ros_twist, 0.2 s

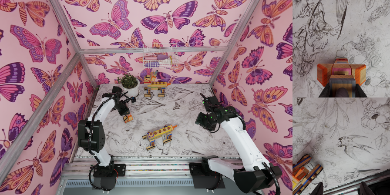R 214 -266 207, 25 5 -97, -48 -86 -17, 48. L 362 208 131, 19 -33 -93, -87 -49 -1, 30. Camera -121 59 908, 62 1 -79, -1 -100 -2

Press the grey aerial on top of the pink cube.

right_twist: {linear: {x: 0.000, y: 0.000, z: 0.000}, angular: {x: 0.00, y: 0.00, z: 0.00}}
right_gripper: {position: 0.049}
left_twist: {linear: {x: 0.007, y: -0.002, z: -0.005}, angular: {x: 0.00, y: 0.00, z: 0.00}}
left_gripper: {position: 0.000}
